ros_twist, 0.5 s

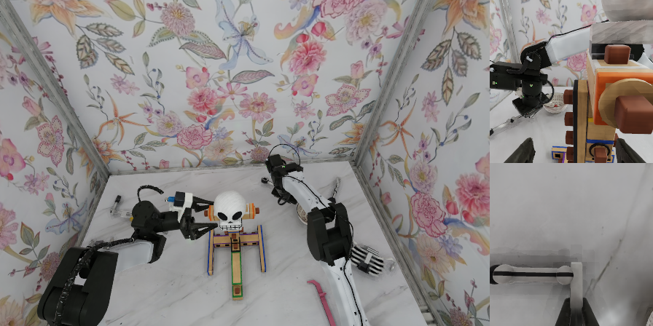R 537 -226 31, 29 -30 -91, -61 -79 7, 9. L 360 55 222, 5 -100 6, -100 -5 -1, 70. Camera -60 -28 866, 70 -3 -72, -6 -100 -2

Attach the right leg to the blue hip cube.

right_twist: {linear: {x: -0.011, y: 0.066, z: 0.056}, angular: {x: 0.33, y: 0.01, z: 0.07}}
right_gripper: {position: 0.000}
left_twist: {linear: {x: 0.110, y: 0.031, z: -0.013}, angular: {x: -0.07, y: 0.05, z: 0.40}}
left_gripper: {position: 0.071}
